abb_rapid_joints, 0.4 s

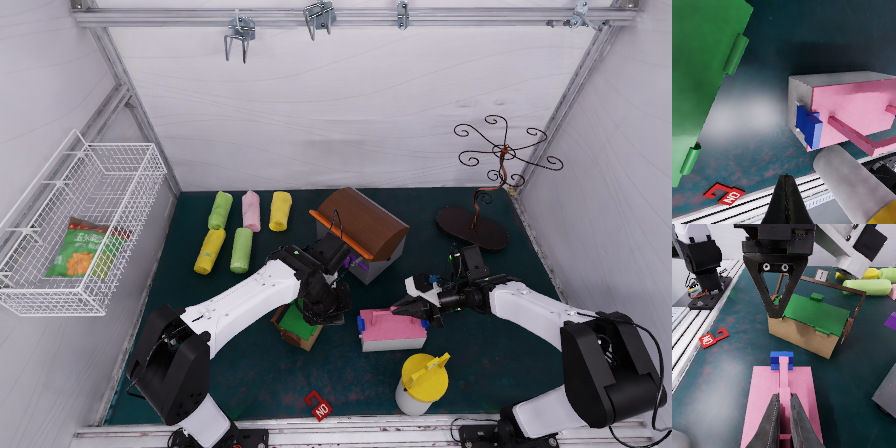R joints 14 86 44 -20 -66 -60, 246 -83 135, -3 93 -35, 100 4 1, 8. L joints -41 93 73 -56 16 -46, 230 47 126, 1 -37 -93, 4 -93 37, 0. Camera -133 63 875, 65 -1 -76, -2 -100 0
T_ROB_R: MoveAbsJ [13.9,85.7,44.4,-19.9,-66.3,-60.1], vmax, fine, tool0;
T_ROB_R: g_MoveTo 8.3;
T_ROB_L: MoveAbsJ [-40.9,92.5,73.3,-56.2,16.1,-45.8], vmax, fine, tool0;
T_ROB_L: g_MoveTo 0.0;

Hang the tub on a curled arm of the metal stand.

T_ROB_R: MoveAbsJ [13.6,82.6,50.1,-31.1,-64.6,-59.0], vmax, fine, tool0;
T_ROB_R: g_MoveTo 0.0;
